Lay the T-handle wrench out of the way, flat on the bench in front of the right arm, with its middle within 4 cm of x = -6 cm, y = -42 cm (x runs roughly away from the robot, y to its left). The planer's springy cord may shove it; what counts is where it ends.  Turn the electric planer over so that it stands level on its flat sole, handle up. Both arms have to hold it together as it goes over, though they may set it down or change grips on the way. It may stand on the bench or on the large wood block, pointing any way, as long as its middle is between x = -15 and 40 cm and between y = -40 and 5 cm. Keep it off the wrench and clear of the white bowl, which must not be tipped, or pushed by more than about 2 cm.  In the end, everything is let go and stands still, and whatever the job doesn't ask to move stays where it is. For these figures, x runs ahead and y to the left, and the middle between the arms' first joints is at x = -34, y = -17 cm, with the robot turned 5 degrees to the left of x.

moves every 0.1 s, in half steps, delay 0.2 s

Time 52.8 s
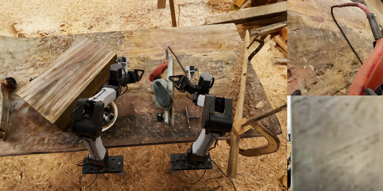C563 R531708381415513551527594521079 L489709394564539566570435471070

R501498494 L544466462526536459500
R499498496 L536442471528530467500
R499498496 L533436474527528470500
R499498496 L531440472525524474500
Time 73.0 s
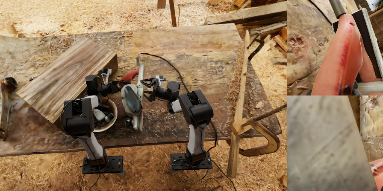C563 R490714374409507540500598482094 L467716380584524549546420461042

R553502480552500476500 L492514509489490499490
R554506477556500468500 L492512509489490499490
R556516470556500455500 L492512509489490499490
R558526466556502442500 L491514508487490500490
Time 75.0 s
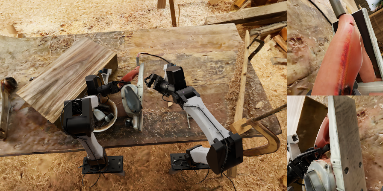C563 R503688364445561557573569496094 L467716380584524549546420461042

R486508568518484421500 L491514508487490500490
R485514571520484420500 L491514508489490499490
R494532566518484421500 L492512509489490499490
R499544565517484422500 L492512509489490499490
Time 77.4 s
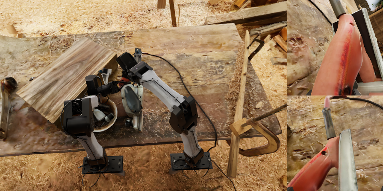C563 R486693385505576564599504488094 L467716380584524549546420462042

R510542538500472464500 L491514508487490500490
R510542538500474464500 L491514508487490500490
R510540538500474464500 L491514508489490499490
R510540538500474464500 L492512509489490499490
R511540540500474464500 L492512509489490499490
R511538540500474464500 L491514508487490500490
R511538540501474466500 L491514508487490500490
R511536540501474466500 L491514508489490499490
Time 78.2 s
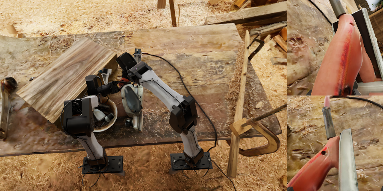C563 R486694385505577564599504488094 L467716380584524549546420462042

R511536540501474466500 L492512509489490499490
R510536538501474466500 L492512509489490499490
R510536538501474466500 L491514508487490500490
R510536538501474466500 L491514508487490500490
R513536538501474466500 L492514509489490499490
R513536538501474466500 L492512509489490499490
R508534532499472467500 L492512509489490499490
R510528528499474467500 L491514508487490500490
R509526527499474467500 L491514508487490500490
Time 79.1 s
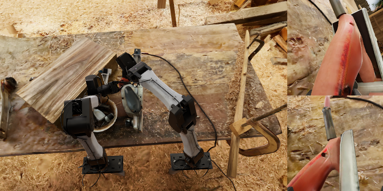C563 R486695386506576564599502488094 L467716380584524549546420462042

R509526527500474469500 L491514508489490499490
R509526527499474470500 L492512509489490499490
R507524525499474470500 L492512509489490499490
R507524525499474470500 L491514508487490500490
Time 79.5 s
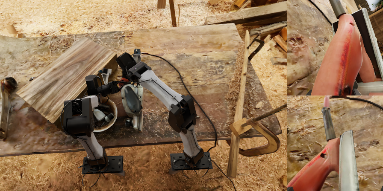C563 R486695387506576564599502488094 L467716380584524549546420462042

R507524525499474470500 L491514508487490500490
R507524525499474470500 L491514508489490499490
R507524525499474470500 L492512509489490499490
R507524525499474470500 L492512509489490499490
R508522522499474470500 L491514508487490500490
R504512515500474474500 L491514508487490500490
R501502507500476477500 L491514508489490499490
R500500503499476480500 L492512509489490499490
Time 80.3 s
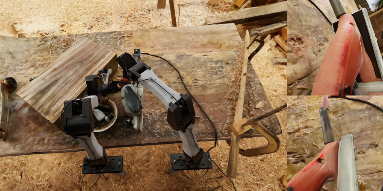C563 R487698389508576564599498489094 L467716380584524549546420462042

R501500502499478480500 L492512509489490499490
R500502500498478481500 L491514508487490500490
R502502499496478480500 L491514508489490499490
R502502499496478480500 L491514508489490499490
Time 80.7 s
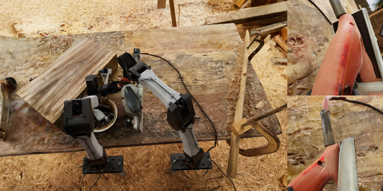C563 R487698390508575565600497490094 L467716380584524549546420462042

R504504499498480481500 L492512509489490499490
R507506499498480481500 L491514508487490500490
R514510501499484483500 L491514508487490500490
R521514504501486486500 L491514508489490499490
R523512507504488486461 L492512509489490499490
R523502510507488489461 L492512509489490499490
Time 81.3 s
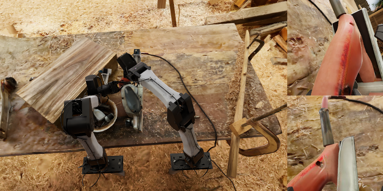C563 R487699390509576565599497490094 L467716380584524549546420462042

R515486516509486492479 L491514508487490500490
R511482517509484492500 L491514508489490499490
R510484515507484489500 L491514508489490499490
R510490515503484487500 L491512508489492499490
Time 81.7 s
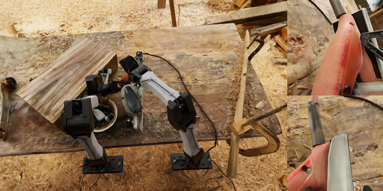C563 R490706392511575565599497487056 L467716380584524549546420462042

R509494511501482486500 L492512506489492499490
R506498511500480484500 L492512506489492499490
R502502509500480484500 L491512508490492500490
R501506507499480483500 L492512509490492500490
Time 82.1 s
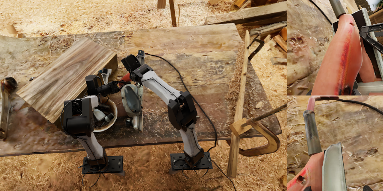C563 R492705394510574567599499485056 L467716380583525549546420462042

R499510506496478483500 L492512509490492500490
R500512503496478483500 L491512508490492500490
R500512500495478481500 L491512508490492500490
R499512498495478481500 L491512508490492500490
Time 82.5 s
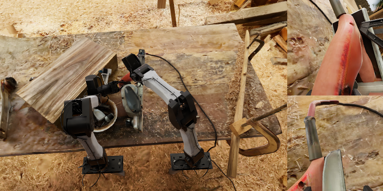C563 R492705396510573568599501485056 L467716380583525549546420462042

R499512498495478481500 L492512509490492500490
R499512498495478481500 L491512508490492500490
R497512497495478481500 L491512508492492499490
R497514497495478481500 L491512508492492499490
R497514497494478479500 L491512508492492499490
R499514496494478479500 L492512506489492499490
R499512496494478479500 L492512506489492499490
R499512496495478481500 L492512506489492499490
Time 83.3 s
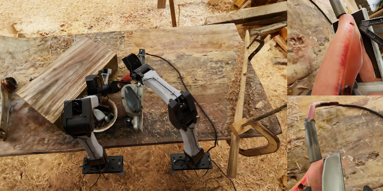C563 R492705396510572568599501484056 L467716380583525549546420462042

R500510497495478481500 L492512506490492500490
R499510496495478481500 L491512508492492499490
R497510497495478481500 L491512508492492499490
R497510497495478481500 L492510506492492499490
R499508498495478481500 L492512506490492500490
R497510497495478481500 L492512506489492499490
R497510497495478481500 L492512506490492500490
R499510496495478481500 L491512508492492499490
R497510497495478481500 L493510508492492499490
R497510497494476479500 L492510506492492499490
R497508497495476478500 L492510506492492499490
R499508498494470474500 L494510505492494499490
R499508498493466469500 L495508504493496501490
R499506498492464468460 L497508503494496499490
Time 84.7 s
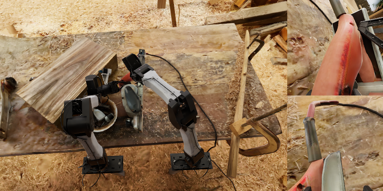C563 R492705396510573568599501485056 L467716380583525549546420462042

R499506498492464468460 L498504501497498500490
R502506499493466472463 L498504501497498503490
R509506498495468471476 L501504502
R517510496495468478477 L507500502498498510490
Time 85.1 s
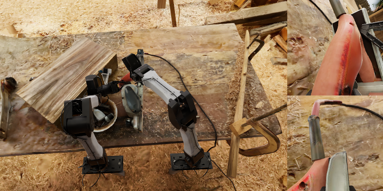C563 R491705396509573568599497490024 L468716380584525549546420462042

R525512495497470484477 L511498501500500516490
R541514493499472493490 L520492502503500526490
R548518492500472500490 L525490503504498533490
R551520490503474503490 L528490503505498537490
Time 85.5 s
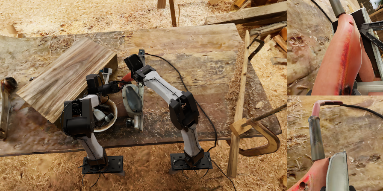C563 R493705396505572569600502491024 L468715380583528548548421462042

R552520491504474505490 L528490503506498539490
R554522490505476503490 L529492505507498541490
R552526488507476505490 L529494505508498542490
R551530490507478505490 L529496505508498542490
